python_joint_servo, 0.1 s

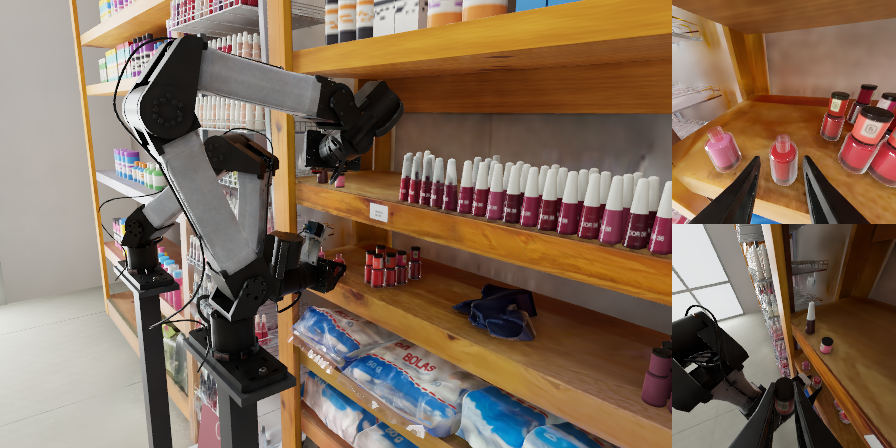R joints -2 67 56 -40 -69 -41, 260 -81 286, 26 93 -27, 94 -30 -13, 21. L joints -54 141 45 85 -68 -8, 361 4 27, 97 25 -7, 25 -97 -4, 46. Camera -273 -844 379, 59 78 -23, 80 -60 0
right.servo_j([-0.039, 1.169, 0.973, -0.693, -1.203, -0.719])
right.gripper.move(0.021)
left.servo_j([-0.936, 2.454, 0.787, 1.488, -1.189, -0.138])
left.gripper.move(0.046)

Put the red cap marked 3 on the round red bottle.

right.gripper.move(0.009)
left.servo_j([-0.921, 2.460, 0.805, 1.489, -1.170, -0.136])
left.gripper.move(0.047)
